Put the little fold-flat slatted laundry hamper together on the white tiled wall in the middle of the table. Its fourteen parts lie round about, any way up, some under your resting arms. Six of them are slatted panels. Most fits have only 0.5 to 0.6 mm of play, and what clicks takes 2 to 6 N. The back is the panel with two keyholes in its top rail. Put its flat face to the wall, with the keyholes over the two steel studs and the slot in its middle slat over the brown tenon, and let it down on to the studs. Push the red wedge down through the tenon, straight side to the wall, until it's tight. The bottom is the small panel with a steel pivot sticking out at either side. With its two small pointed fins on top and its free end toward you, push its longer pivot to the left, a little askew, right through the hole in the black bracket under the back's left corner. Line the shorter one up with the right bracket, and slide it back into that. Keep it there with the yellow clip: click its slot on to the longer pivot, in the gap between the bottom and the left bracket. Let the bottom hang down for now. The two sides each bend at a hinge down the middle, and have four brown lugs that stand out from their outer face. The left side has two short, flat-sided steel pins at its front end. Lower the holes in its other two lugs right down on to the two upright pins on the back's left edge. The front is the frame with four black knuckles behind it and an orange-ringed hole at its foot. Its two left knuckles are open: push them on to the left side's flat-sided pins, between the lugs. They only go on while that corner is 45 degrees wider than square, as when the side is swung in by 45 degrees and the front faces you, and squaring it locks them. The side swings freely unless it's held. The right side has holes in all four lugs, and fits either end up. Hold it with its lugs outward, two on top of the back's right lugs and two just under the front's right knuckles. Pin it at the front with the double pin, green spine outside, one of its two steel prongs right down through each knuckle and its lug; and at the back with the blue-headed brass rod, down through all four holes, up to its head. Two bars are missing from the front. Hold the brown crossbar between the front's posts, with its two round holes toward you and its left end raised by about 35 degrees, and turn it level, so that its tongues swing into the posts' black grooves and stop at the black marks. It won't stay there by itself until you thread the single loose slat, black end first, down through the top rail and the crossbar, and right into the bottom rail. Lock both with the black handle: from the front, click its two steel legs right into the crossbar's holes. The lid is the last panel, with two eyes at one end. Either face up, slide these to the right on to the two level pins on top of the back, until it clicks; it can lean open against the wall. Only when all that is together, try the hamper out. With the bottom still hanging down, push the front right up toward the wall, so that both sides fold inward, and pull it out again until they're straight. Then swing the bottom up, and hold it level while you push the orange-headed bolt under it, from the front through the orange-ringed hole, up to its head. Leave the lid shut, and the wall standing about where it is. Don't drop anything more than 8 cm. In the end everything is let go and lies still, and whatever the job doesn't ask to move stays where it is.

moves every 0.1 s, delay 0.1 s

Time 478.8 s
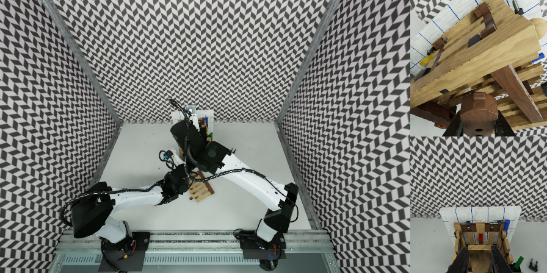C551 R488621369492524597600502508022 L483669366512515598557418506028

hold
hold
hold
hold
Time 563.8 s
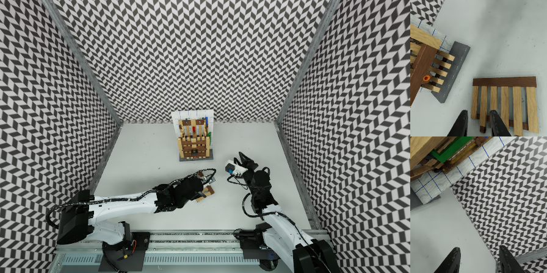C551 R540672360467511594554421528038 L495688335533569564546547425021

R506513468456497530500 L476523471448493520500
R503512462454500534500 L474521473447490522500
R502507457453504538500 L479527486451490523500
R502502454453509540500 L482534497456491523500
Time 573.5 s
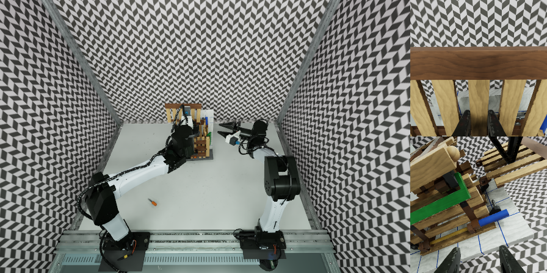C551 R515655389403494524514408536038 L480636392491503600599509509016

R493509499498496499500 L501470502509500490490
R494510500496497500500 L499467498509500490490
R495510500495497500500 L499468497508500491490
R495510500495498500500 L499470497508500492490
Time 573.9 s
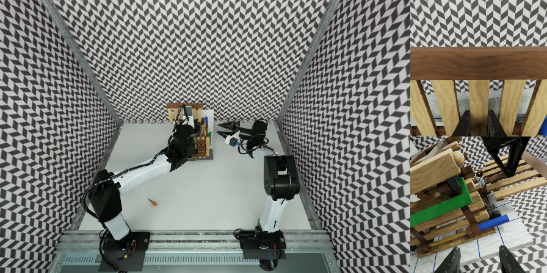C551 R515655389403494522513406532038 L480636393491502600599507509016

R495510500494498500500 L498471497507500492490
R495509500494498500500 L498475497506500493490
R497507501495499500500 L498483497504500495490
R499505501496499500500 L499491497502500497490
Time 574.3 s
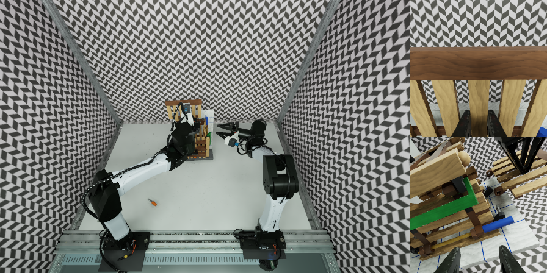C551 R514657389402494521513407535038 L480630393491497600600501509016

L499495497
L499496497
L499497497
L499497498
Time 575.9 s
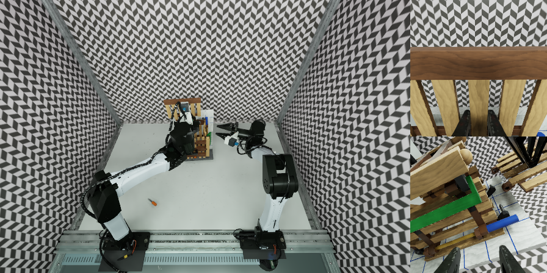C551 R513658389402495520513408538038 L480628392491496600600500509016

hold
L501504506
L501507511
L502508511
L503514512
L505519514
L506522514
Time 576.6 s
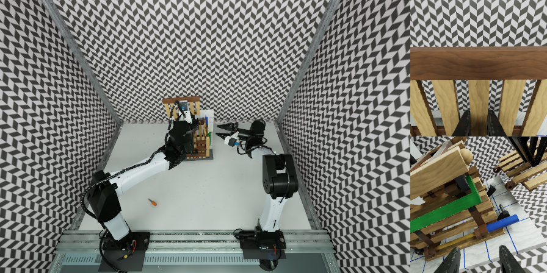C551 R513658389402495520513408538038 L479627393490495599599498510016

L507521513
L509518510
L512517508
L515517507
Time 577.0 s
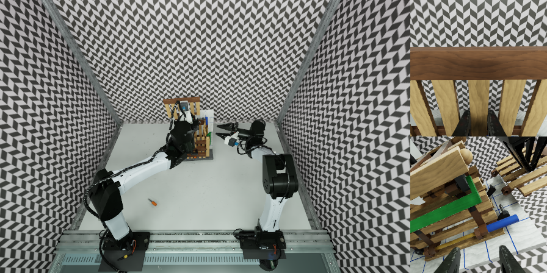C551 R513658389402495520513408538038 L479629395489496599599499511016

L516517507
L513514506
L511512505
L509510504
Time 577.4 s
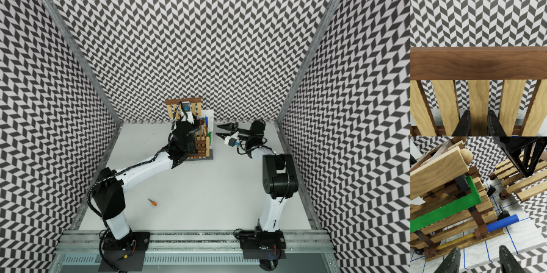C551 R513658389402495520513408538038 L480631396489496599599499511016

L509510504
L509511504
L509511504
L508511503
L506508502
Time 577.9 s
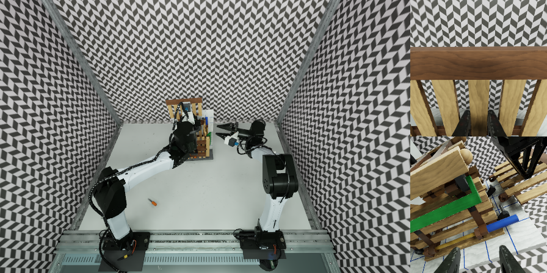C551 R513658389402495520513408537038 L481633397490496599599500510016

L503503500
hold
hold
hold
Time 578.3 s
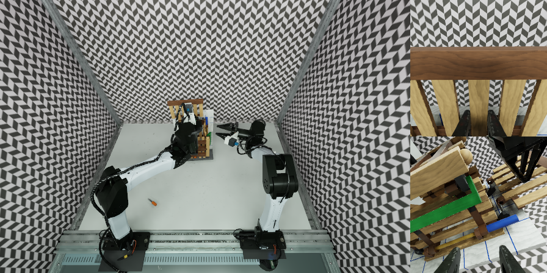C551 R513658389402495520513408537038 L482633397490496599599499510016

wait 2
L498502501500501501490
L495503502499502501490
L495504501
L499504500
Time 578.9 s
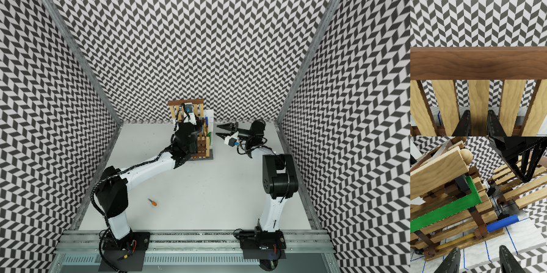C551 R513658389402495520513408537038 L483634397492496600600499508016

L501502499
L501501499
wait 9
L498500501
L497499501
L497499501
L499499500
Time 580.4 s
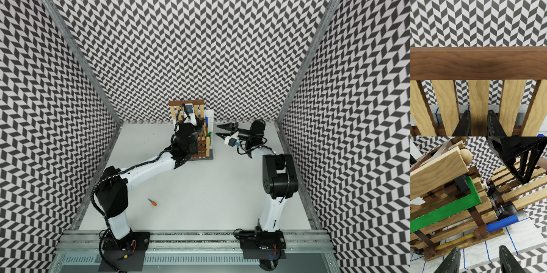C551 R513658389402495520513408537038 L483634397492497600600500508016

L499498500
L499497500
L499497500
L499497500
L499497499
L499497499
L499497499
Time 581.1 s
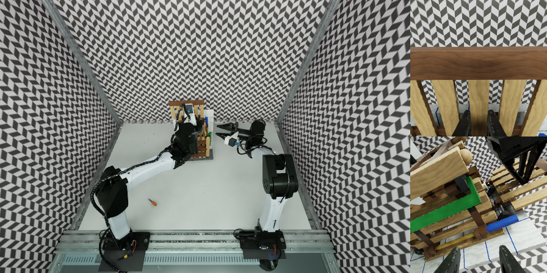C551 R513658389402495520513408537038 L483635397492497600600500508016

L499497499
L499497499
L499497499
L499497500
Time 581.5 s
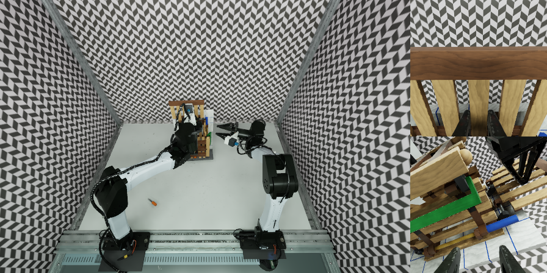C551 R513658389402495520513408537038 L483635397493498600600501507016

L499496499
L499496499
L499496499
L499496499
L499496499
L499496500
L499496499
L499496500
L499496500
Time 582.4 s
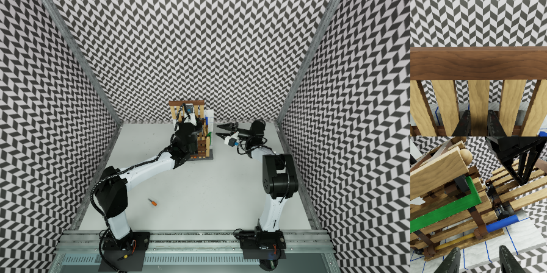C551 R513658389402495520513408537038 L483635397493498600600501507016

L500497500
L500498500
hold
hold
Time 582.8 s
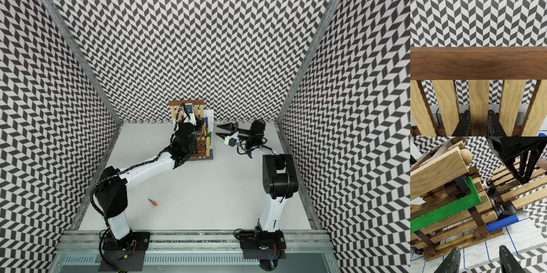C551 R513658389402495520513408537038 L483634397493497600600500507016

L499499501
hold
L499501501
L499501501
L499501501
L499501501
L499501501
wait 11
L501501499
L503501499
L503501499
L503501499
L503501499
L503502499
L502502499
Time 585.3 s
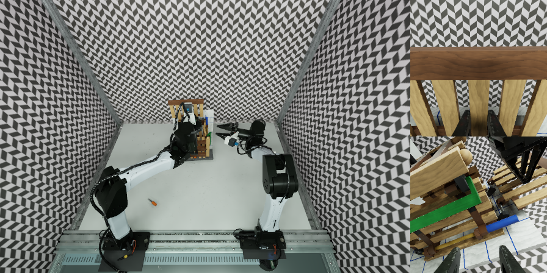C551 R513658389402495520513408537038 L482633397493497600600500507016

L501503500
L500503500
L500503500
L500502500
L500503500
L500502500
L501502500
L501502500
L501502500
L501502500
L501502500
L501502500
L501502500
L501502500
L501502500
L501502500
L501502500
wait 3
L500502501
hold
hold
L502502501
L503503501
L504503501
L506502501
L506501502
L506499502
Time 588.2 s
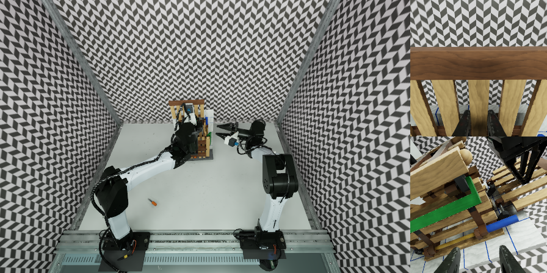C551 R513658389402495520512408537038 L483634397492497600600500508016

L506499501
L504498501
L504499501
L504499501
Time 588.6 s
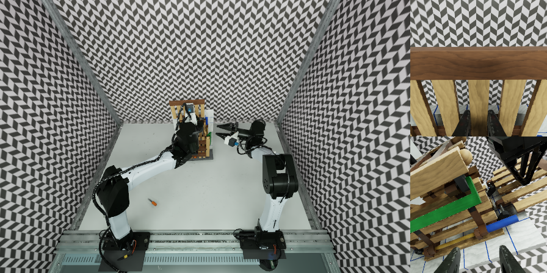C551 R513658389402495520512408537038 L483634397492497600600500508016

L504499501
L503499500
hold
hold
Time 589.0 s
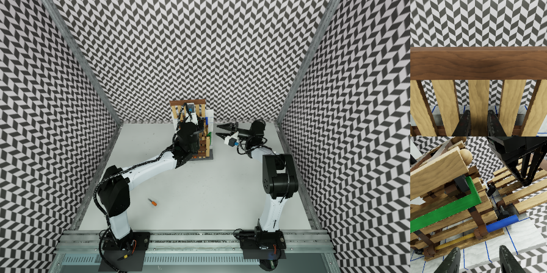C551 R513658389402495520512408537038 L485634397492497600600500508016

hold
L503500500
L506499500501501500490
L508499500
L510500499501502499490
L512500499501503499490
L514500499501504499490
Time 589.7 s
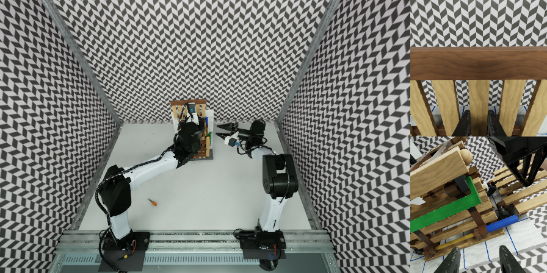C551 R513658389402495520512408537038 L485634397490497599599501510016

L517500499501505499490
L520499499501505498490
L519499499501506498490
L519500499501507498490
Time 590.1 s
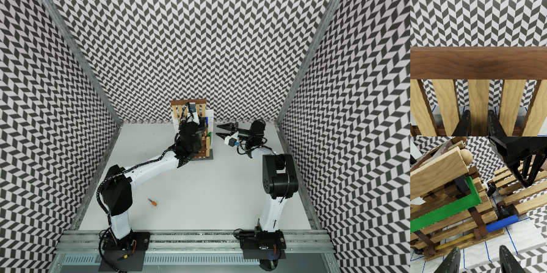C551 R513658389402495520512408537038 L485634398488497599599501512016

L519499498501508498490
L519500498501508498490
L519500498502508498490
L519500498502508498490
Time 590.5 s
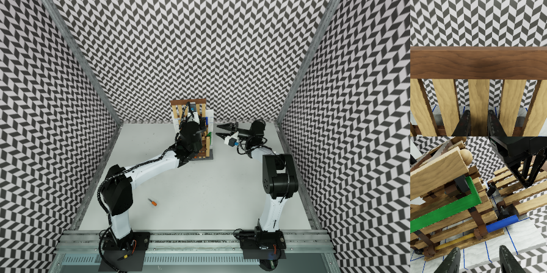C551 R513658389402495520512408537038 L485634398488497599599501513016

L519500498502508498490
L519500498502508498490
L519499498502508498490
L519499498502507498490
L519499498502507498490
L519499498502508498490
L519499498502508498490
L519499498502508498490
L516499499502508498490
L513499499503508498490
L512499499503508498490
L510500499503508497490
L508500498504509497490
L508500498504509497490
L509499499503509498490
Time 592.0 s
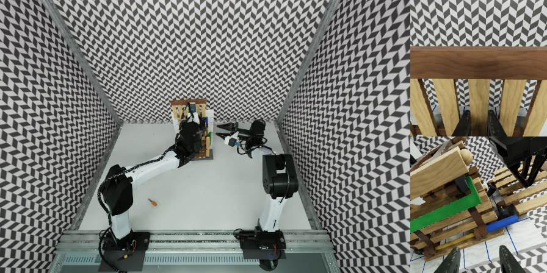C551 R513658389402495520512408537038 L486634398489496599599500511016

L505499499502506498490
L505499499501506498490
L505500499501506498490
L504499499501506498490
L505500499501506499490
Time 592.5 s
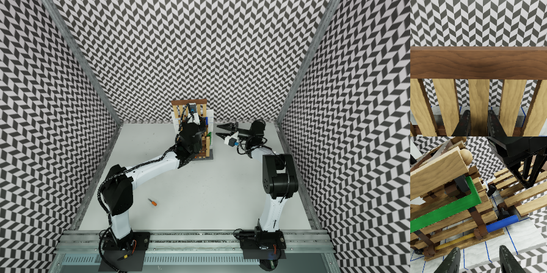C551 R513658389402495520512408537038 L486634398490495599599500510016

L505500499501506499490
L504500499501505499490
L504500500500504499490
L504500500
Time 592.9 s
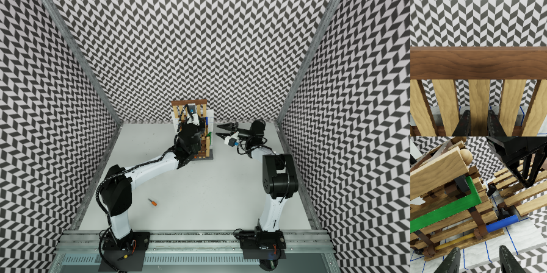C551 R513658389402495520512408537038 L486634397492494600600499507016

L504500500
L504500500
L507500500
L510500500499503499490
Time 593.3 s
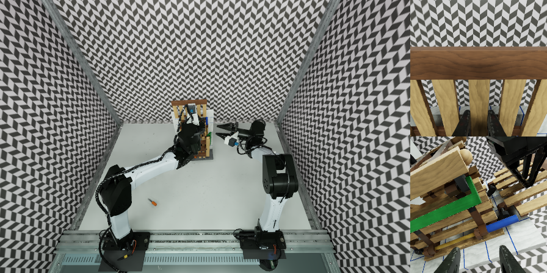C551 R513658389402495520512408537038 L486634397493495600600499507016

L512500500499503499490
L514500500499504499490
L514500500499504499490
L514500500500504499490
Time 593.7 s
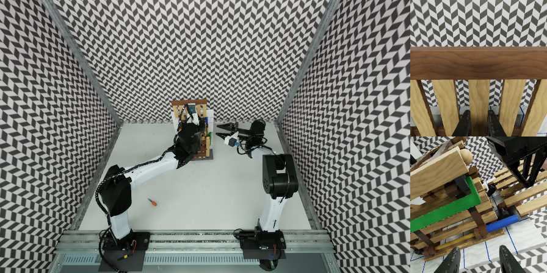C551 R513658389402495520512408537038 L486634398493495600600499507016

L513500499500504499490
L513499499500504499490
L514500499500504499490
L513500499500504499490
L513499499500504499490
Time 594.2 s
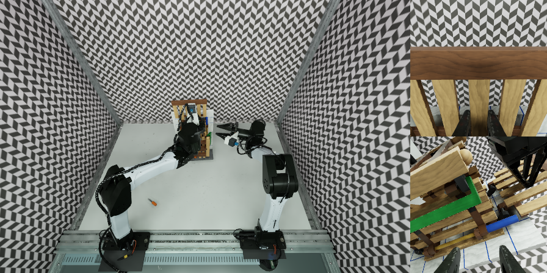C551 R513658389402495520512408537038 L486634398493496600600499507016

L513500499501503499490
L513500499501503499490
L512499499501503499490
L511499499501503499490
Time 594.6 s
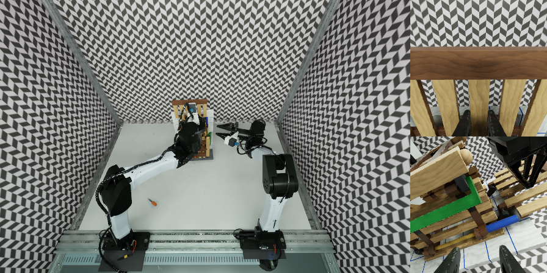C551 R513658389402495520512408537038 L487634398493497600600499507016

L510500499501503499490
L509500499502503499490
L509499499502503499490
L509500499502503499490
L509500499502503499490
L509499499502503499490
L509500499502503499490
L509499499502503499490
L509500499502503499490
L509500499502503499490
L506499499502502499490
L503499500502502499490
L503499500502502499490
L506500499502503499490
L509500499502503499490
L509500498502503499490
L509500499502503499490
L509500498502503499490
L509499498502503499490
L508500499502503499490
L509500499502503499490
L508500499502503499490
L508499499502503499490
L508500499502503499490
L508500499502503499490
L508500499502503499490
L508499499502503499490
L508500499502503499490
L508500499502503499490
